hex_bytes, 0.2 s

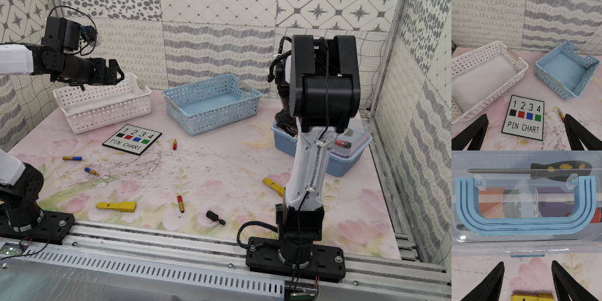R 209 528 791, 32 89 32, 73 -2 -69, 60. L -333 408 909, 27 53 80, 96 -13 -23, 94. Camera 638, 0 59 81, 100 0 0

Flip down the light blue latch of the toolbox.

7F97FD85D8058068025CC800800800800800800000
